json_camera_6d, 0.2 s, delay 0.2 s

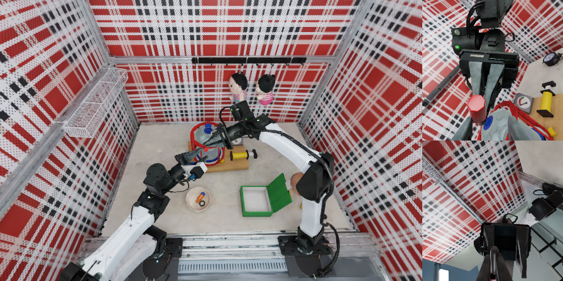R -18 18 672, -91 42 -3, 39 87 31, 7. L -32 52 646, 75 -57 34, 48 82 30, 37. Camera 837, 1 -66 -75
{"right": {"position": [-0.018, 0.018, 0.672], "rotation": [-0.157, -0.274, 0.949, 0.390, 0.865, 0.315], "gripper": 0.007}, "left": {"position": [-0.032, 0.052, 0.646], "rotation": [0.447, 0.064, -0.892, 0.484, 0.822, 0.301], "gripper": 0.037}}

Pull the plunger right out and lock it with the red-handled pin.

{"right": {"position": [-0.017, 0.017, 0.671], "rotation": [-0.164, -0.278, 0.946, 0.391, 0.862, 0.322], "gripper": 0.000}, "left": {"position": [-0.025, 0.038, 0.635], "rotation": [0.443, 0.094, -0.892, 0.490, 0.807, 0.329], "gripper": 0.036}}
